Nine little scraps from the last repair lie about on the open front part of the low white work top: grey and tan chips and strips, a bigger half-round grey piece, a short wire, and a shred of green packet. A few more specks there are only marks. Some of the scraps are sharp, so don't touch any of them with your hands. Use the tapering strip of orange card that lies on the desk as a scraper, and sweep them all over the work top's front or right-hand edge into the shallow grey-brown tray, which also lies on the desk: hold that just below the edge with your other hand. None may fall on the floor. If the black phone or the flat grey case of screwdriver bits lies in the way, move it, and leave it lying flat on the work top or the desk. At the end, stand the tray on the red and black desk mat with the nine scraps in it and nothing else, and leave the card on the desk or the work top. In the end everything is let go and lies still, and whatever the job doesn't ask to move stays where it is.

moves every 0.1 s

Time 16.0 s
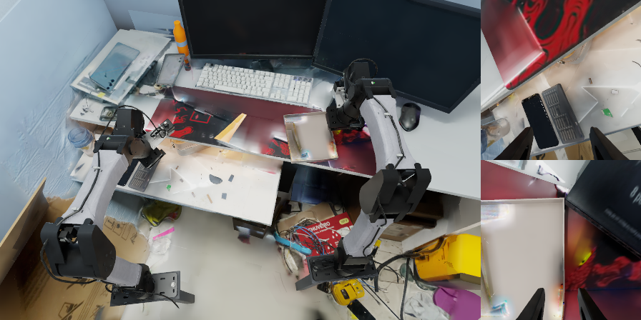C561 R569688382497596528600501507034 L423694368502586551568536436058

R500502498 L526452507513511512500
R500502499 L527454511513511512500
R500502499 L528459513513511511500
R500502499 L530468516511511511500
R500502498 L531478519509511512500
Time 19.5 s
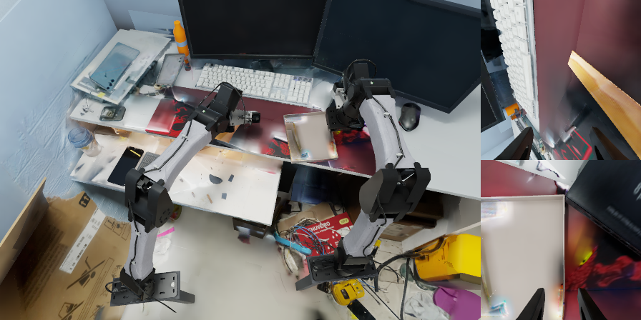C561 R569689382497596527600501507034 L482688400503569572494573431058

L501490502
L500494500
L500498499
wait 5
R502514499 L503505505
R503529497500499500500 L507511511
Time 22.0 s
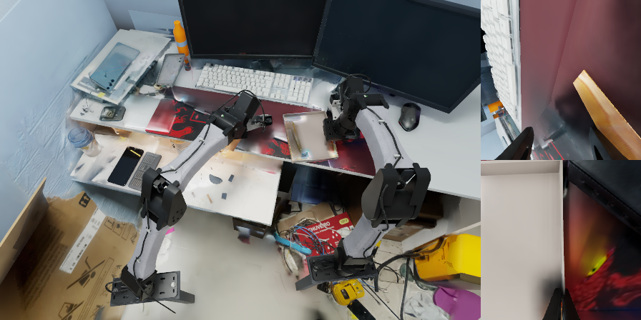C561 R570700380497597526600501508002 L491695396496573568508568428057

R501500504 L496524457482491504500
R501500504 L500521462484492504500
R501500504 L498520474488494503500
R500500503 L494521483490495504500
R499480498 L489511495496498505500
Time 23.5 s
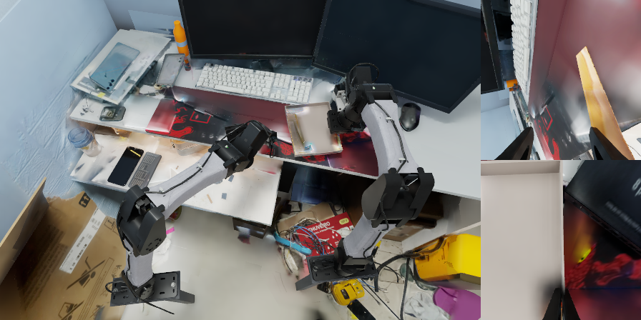C561 R570690381497596529600500509002 L492688378491558581515581444057

R498501495 L490481473525487486500
R498503498 L487486478520488488500
R499503499 L492481475522489486500
R499503501 L493476473525489484500
R499503501 L493476469527491483500
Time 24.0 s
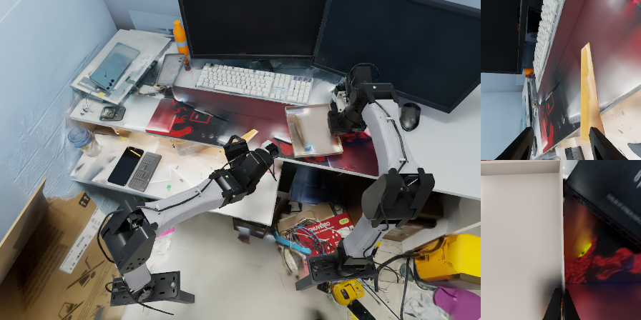C561 R570689379497596527600501508002 L492686367488538592527590467057

R499503501 L497474470528493481500
R500502501 L494478480529493480500
R500502501 L489484486529493482500
R500502501 L486495492522494487500
R501502501 L488501495515495492500
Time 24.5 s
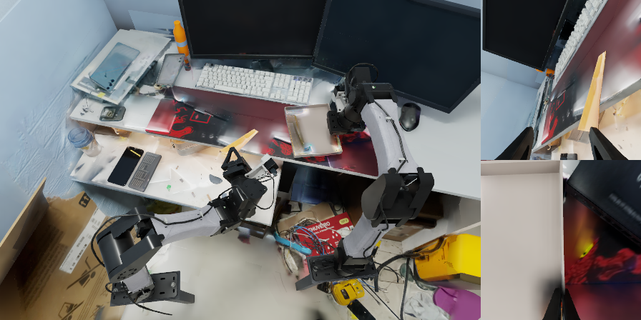C561 R570689379497596527600501508002 L492684357488509599541591496057

L492509498509497497500
L494517498504498501500
L494520497502499503500
L495520497501499503500
L495520497500499503500
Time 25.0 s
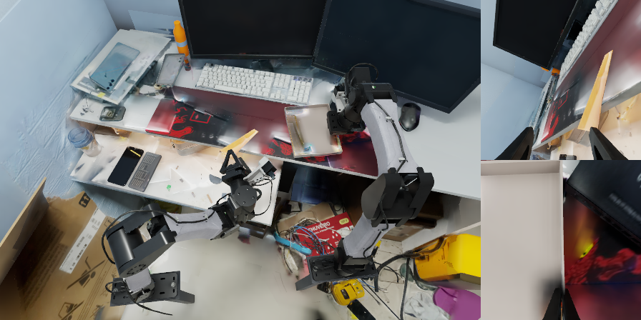C561 R570690379497596527600501508002 L490686357486501599543590505057

L496520498500499504500
L495521497499499504500
L495522497499500505500
L495520497499500505500
L496518498498500504500
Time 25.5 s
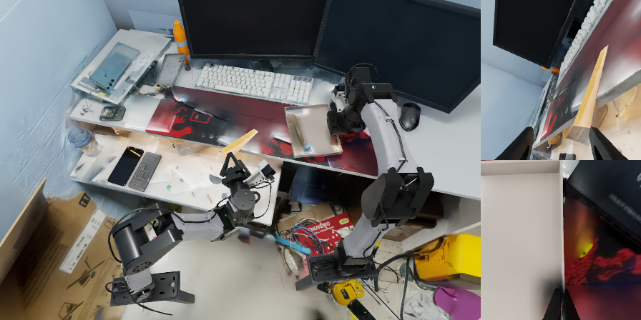C561 R570690379497596527600501508002 L490689356486500599542591506057

L497515499498500503500
L497514499498500503500
L497514499498500503500
L497514499498500503500
L497513499498500503500
L498509499
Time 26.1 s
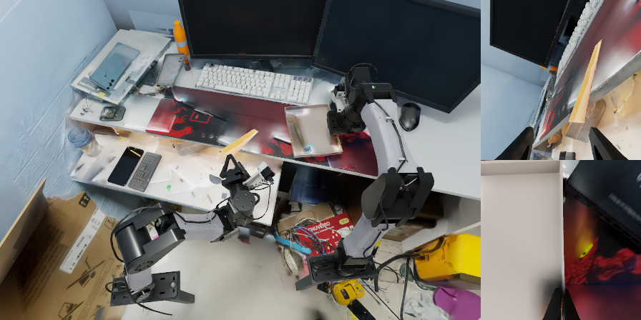C561 R570690379497596527600501508002 L489692356486501599539592505057

L499504499
hold
hold
L502503501501503506500
L505506502502506512500
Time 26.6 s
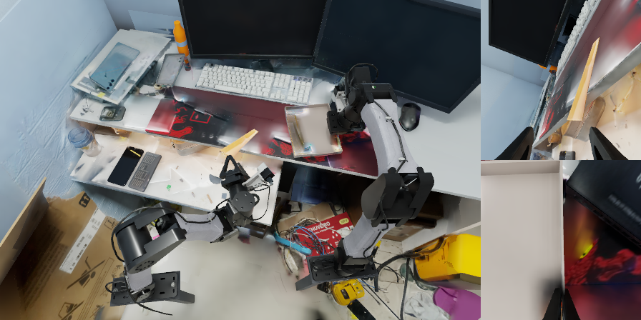C561 R570690379497596527600501508002 L489693356486501599537593505057

L506510504501509517500
L508509507501510518500
L508506511501510517500
L507505515501509516500
L503503520501506515500
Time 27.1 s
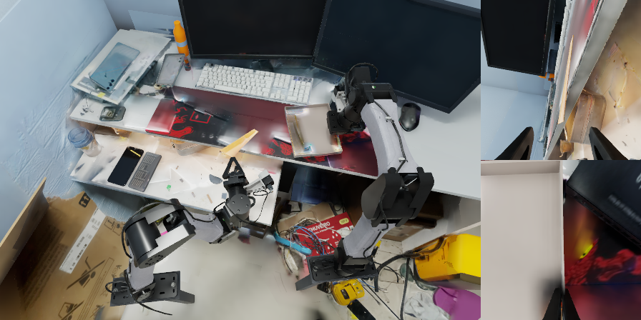C561 R570690379497596527600501508002 L490699358493501600518598501057

L503500520501505512500
L504497519501504509500
L505493517502504506500
L507490517502503503500
L507488517502503501500
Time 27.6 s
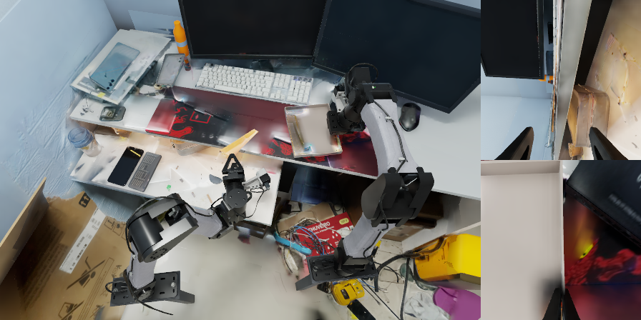C561 R570690379497596527600501508002 L488702362494502600507600499057

L507487517503502500500
L506489516502502501500
L506491514502502502500
L505490512502502501500
L506490510502503501500
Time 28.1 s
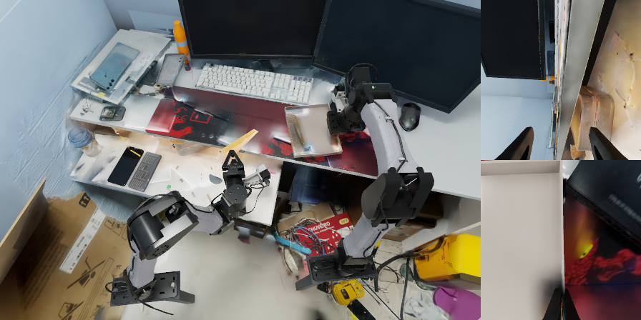C561 R570690379497596527600501508002 L488701365493501600506600499057

L506490508502503500500
L506490508502503500500
L506490508502502500460
L506490508502502500460
L505492507502502500461
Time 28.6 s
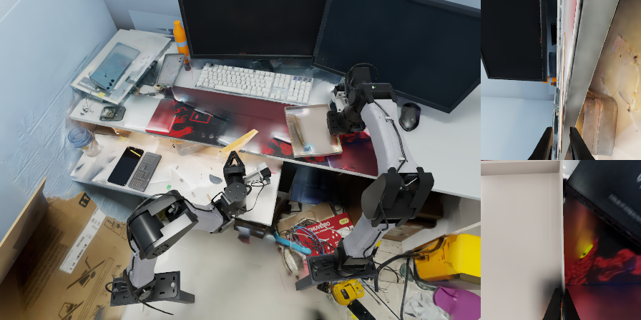C561 R570690379497596527600501508002 L489700366494500600506600500011

L504496504501502500482
L502499501500501500495
L501499500
L501498500
hold
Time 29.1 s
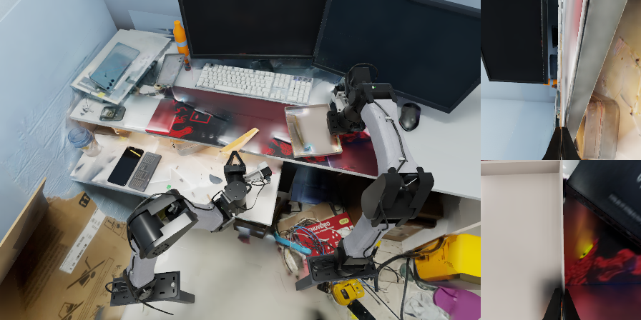C561 R570690379497596527600501508002 L490699367496500600505600501001

hold
hold
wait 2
R496500485500504500498 L493496495497499498499
R493500471499508500498 L488493490493498496499
R490496458499512500498 L482488485491496494499
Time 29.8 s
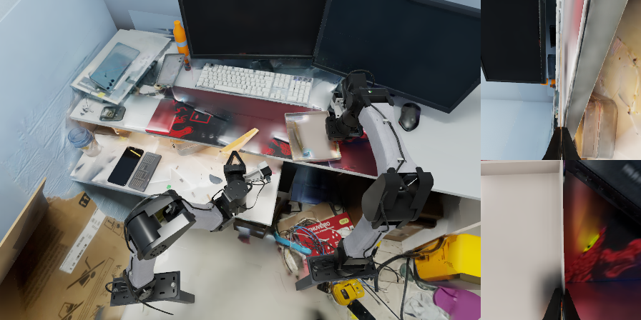C561 R569695374498598521600501504002 L489698367496503600507600498001

R491483467504510500498 L482488485492496494499
R491479466505510500498 L472498482491495493499
R491484462503510500498 L463511478488494494499
R488490454501510500498 L455517473486493493499
R490490462501508500498 L463511478490493494499
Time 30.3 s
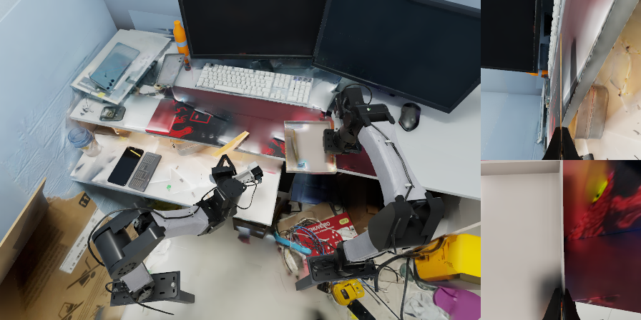C561 R565692361500597524600501495002 L481696361494514599518598487001

R492489460500509500498 L463509478491492492499
R493490457499511499498 L460512477490492492499
R491493449498511499498 L453513473488491491499
R494493457498509499498 L462509478491493492499
R496492456499511499498 L462510479490493492499
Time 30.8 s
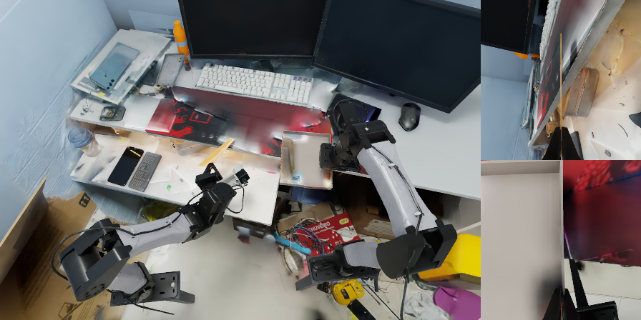C561 R561690348502597524599501486002 L470696354490525596532593480001

R497494454498512498498 L460515477488493492499
R494495447498513498498 L454517473486493491499
R498494457498511499498 L463513478489495493499
R497493459500511500498 L462515477488495493499
R493494459502511500498 L460519474486495492499
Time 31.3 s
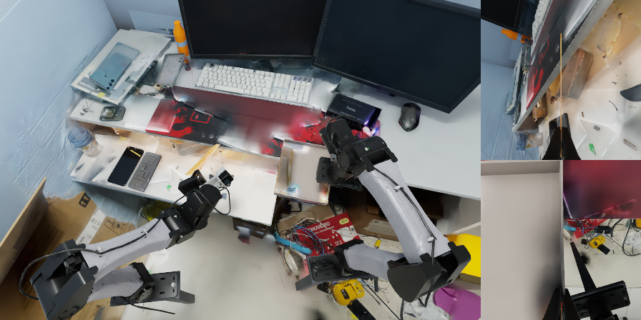C561 R557689335504597524597502477002 L459696347489537592545585472001

R490495457502509500498 L457520472486495492499
R490504458503505501498 L456517471486495489499
R492514462503503501498 L458518471485495488499
R494518468502501501498 L463519473485496489499
R500524481503502501498 L468520476486497489499
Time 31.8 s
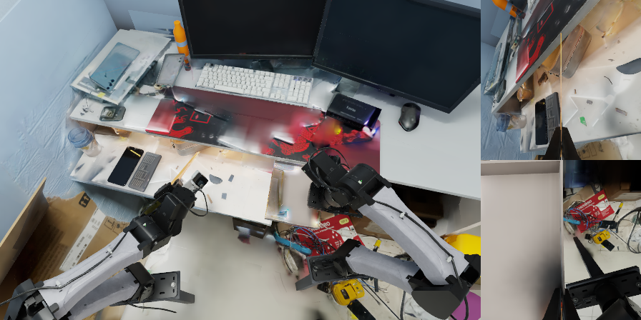C561 R551695319501597524598504479002 L445696339491549587561571466001

R506530493504504500498 L472521478486497489499
R508536498505503500498 L472521480487497488499
R506536503505500501498 L475521484487497488499
R505535506506499502498 L478522487487497487499
R504535508507497502498 L482524489486497487499
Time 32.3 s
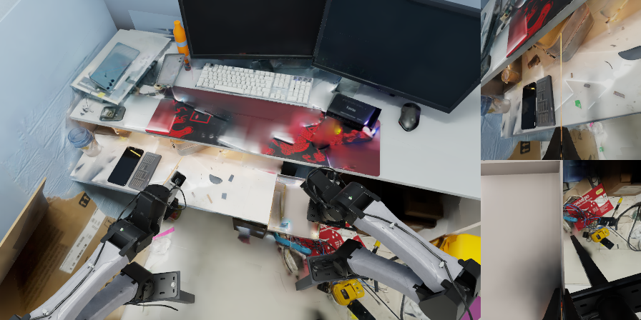C561 R554712316504597523597501478002 L433698336494559580575556465001

R506535511507496502498 L484526492486497486499
R508534515507495502498 L485526494486497485499
R507527517507496502498 L489523496488498486499
R508525519507497503498 L491525497486498485499
R510525522507499503498 L492525498486498484499
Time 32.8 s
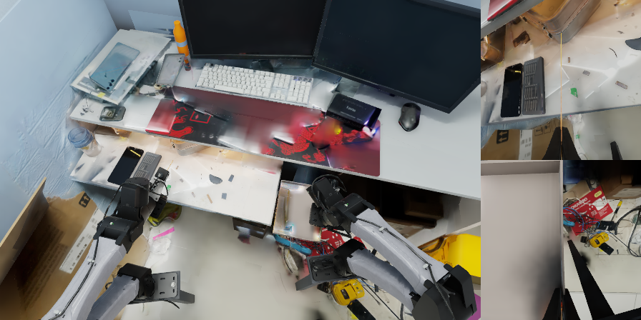C561 R560728319506597525597500477002 L425706337498571570586537465001

R510522520506500503498 L492521498488498485499
R504523522506499503498 L490518503489497483499
R499524524506498503498 L488516507489496481499
R498526518502498503498 L483520513490495483499
R498524512499498502498 L483520516493495484499
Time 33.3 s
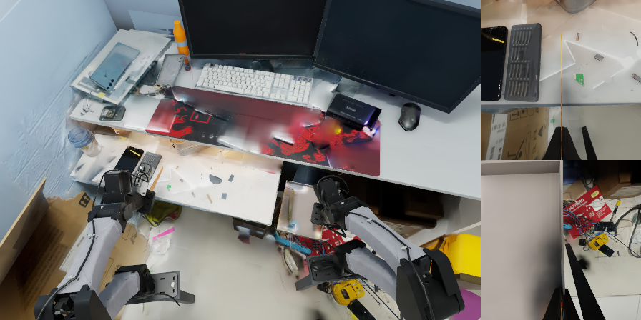C561 R565741323508597523596498474002 L415717338506583556596511474001

R496518509499498502498 L486517517496497487499
R492508511502499503498 L494516513500499491499
R490502511503500504498 L502514509502502495499
R488498511504500504498 L506515504503504497499
R490497508503501504498 L505514499502503498499
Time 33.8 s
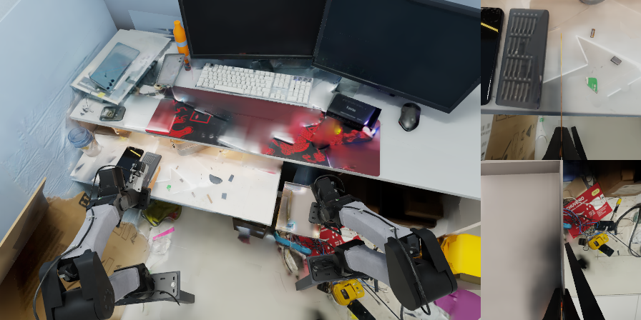C561 R564745325508597522597497474002 L411724342511584553597502478001

R489496508502500503498 L505517493499503498499
R489495508502501503498 L504515491499502499499
R488495508502500503498 L504516490498502499499
R489493510503500503498 L504517488498502499499
R489492512504501503498 L504516489498502498499
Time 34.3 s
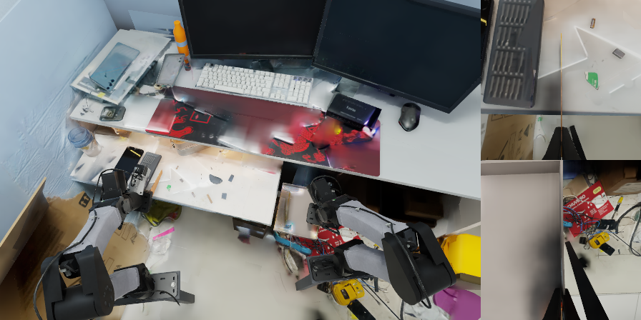C561 R562747324508598521597497474002 L411728341512584552597501477001

R487491512503500503498 L504512491498502499499
R485491513503499503498 L503510492
R485490515503499503498 L503509491498502499499
R488490514504500503498 L503509491498502499499
R490490512504500503498 L503509491498502499499
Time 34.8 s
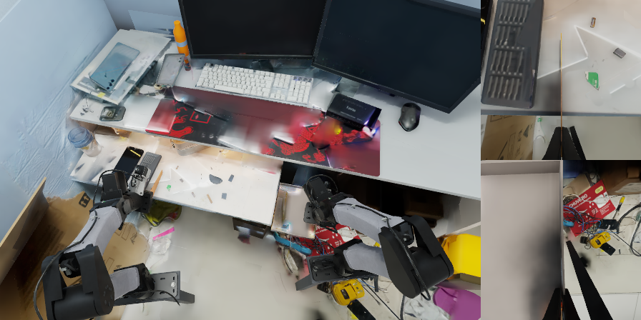C561 R560747325508598520597497476002 L411728341512584553597501477001

R492490511504500502498 L503509491498502499499
R492490511504500502498 L503509491497502499499
R493491511504500502498 L503508491497501499499
R493490511504500502498 L503508491496501499499
R495492509503500502498 L503508491496501499499
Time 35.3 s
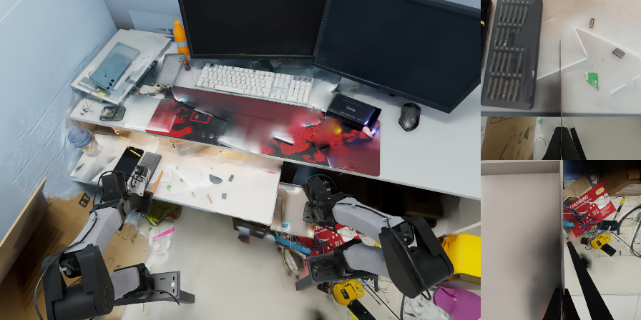C561 R560746326508598521597497476002 L411729341513583554597501476001

R495493508503501502498 L503508490496501499499
R495494507503501503498 L503508491496500499499
R495495507503501503498 L503508491496500499499
R494496506503501503498 L503508491496500499499
R495497506502501503498 L503508491496500499499
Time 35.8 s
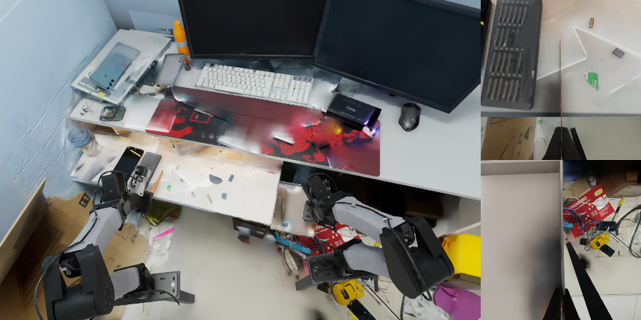C561 R560745326509597521597497476002 L411729341513583554597501476001

R495497506502501503498 L503508491496500499499
R495497505502501503498 L503507491496500499499
R495498505502501503498 L503508491496500499499
R495498505502501503498 L503508491496500499499
R495498505502500503498 L510505491496501500499
R496498505502500503498 L518502491495501500499
R496498505502500503498 L528501486494495500499
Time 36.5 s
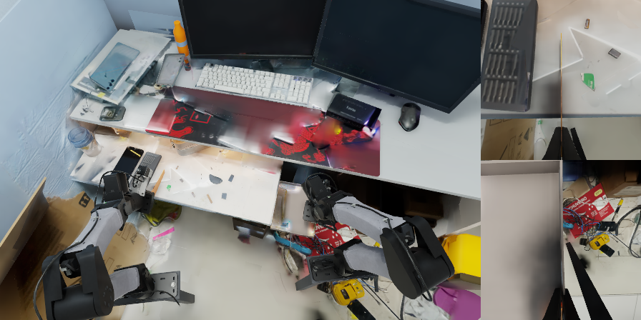C561 R560745326509597521597496476002 L414729341514583553597501474001

R496498505502500503498 L535503482494489500499
R495499505502500502498 L537504480495486500499
R495499505502500502498 L534504482496485501499
R496499505502500502498 L522505486496486501499
R496499505502500502498 L522506486497487501499
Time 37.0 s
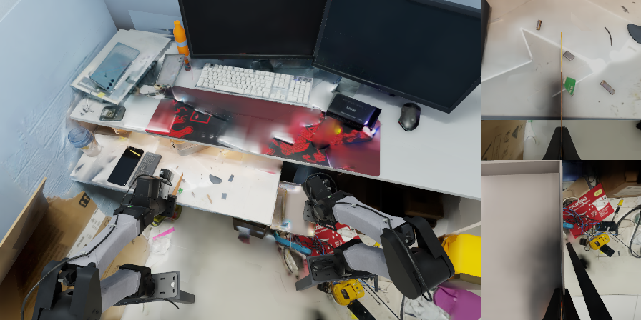C561 R560745326509597521597497476002 L432729338512584552598500478001

R496499505502500502498 L525506485497488501499
R496499505502500503498 L525504485497491501499
R496499505502500502498 L526506485497491500499
R496499505502500502498 L527506486496490501499
R496499505502500502498 L526507487496492501499
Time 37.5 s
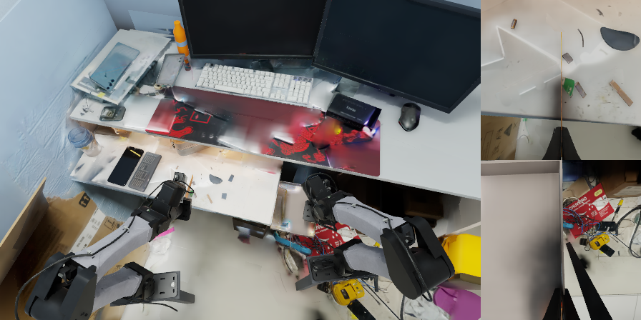C561 R560745326509597521597497476002 L445729335508583554598501483001

R496499505502500502498 L532507486495493500499
R496499505502500503498 L533509485495493500499
R496499505502500502498 L531511485494495500499
R496499505502500502498 L532513483494495500499
R496499505502500502498 L535514482493495500499
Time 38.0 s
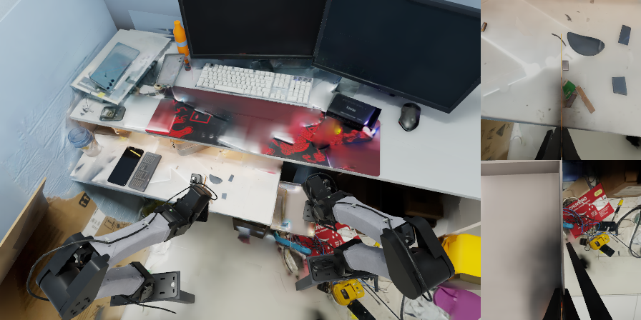C561 R560745326509597521597497476002 L457728334506582556599502485001

R496499505502500503498 L532511481492496500499
R496499505502500502498 L543512477491495500499
R496499505502500502498 L554508477492495501499
R496499505502500502498 L535510480493495501499
R496499505502500502498 L528512481493494501499
